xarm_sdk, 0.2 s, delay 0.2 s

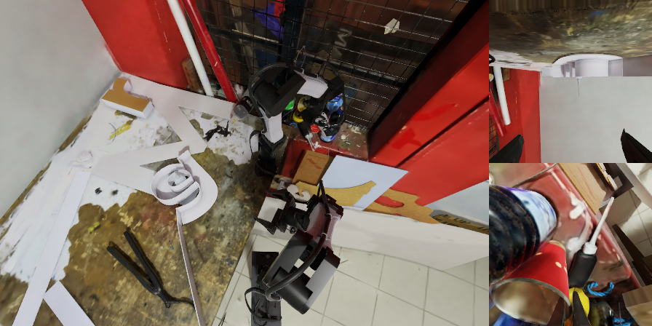R -194 -392 35, -12 -12 -99, 83 53 -16, 6. L 21 11 125, 84 -39 -38, 43 90 1, 92. Camera 78 230 895, 1 -44 -90, -100 -3 0
right.set_servo_cartesian([-193.9, -391.8, 35.0, -170.6, 2.2, 122.9])
right.set_gripper_position(54)
left.set_servo_cartesian([21.3, 11.1, 125.3, 178.7, 67.8, 153.5])
left.set_gripper_position(850)

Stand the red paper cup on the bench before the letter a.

right.set_servo_cartesian([-183.8, -385.5, 56.2, -162.6, 1.7, 123.3])
right.set_gripper_position(0)
left.set_servo_cartesian([21.2, 11.0, 125.3, 178.6, 67.7, 153.3])
